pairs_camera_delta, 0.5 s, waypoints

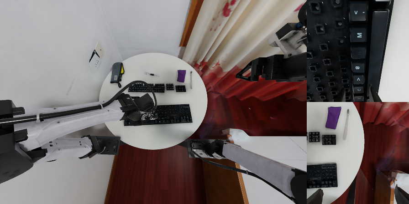R 359 -97 313, 1 -9 100, 100 0 -1, 92. L -90 103 536, 2 37 93, 4 93 -37, 29. Camera 573, -1 -38 -92

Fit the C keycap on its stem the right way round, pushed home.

R: position x=+0 y=+0 z=+0 | L: position x=+13 y=-2 z=+0 rotation rx=-0.6 ry=+0.3 rz=-0.8 grip=+1
